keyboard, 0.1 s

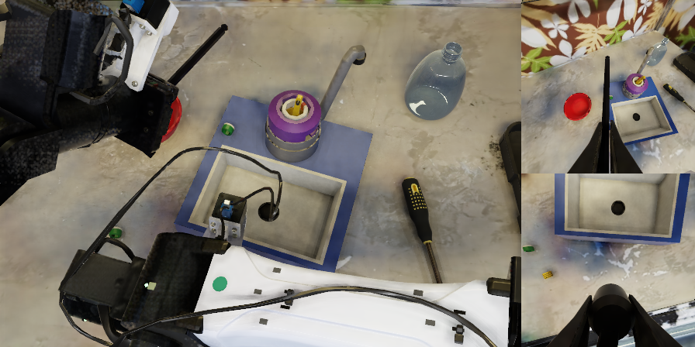R -47 593 156, 9 94 33, 97 -1 -25, 46. L -106 454 351, 38 64 66, 87 0 -50, 10. Camera 696, 0 88 48, 100 0 0

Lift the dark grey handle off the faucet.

R> a6 f7 x45 L> x10
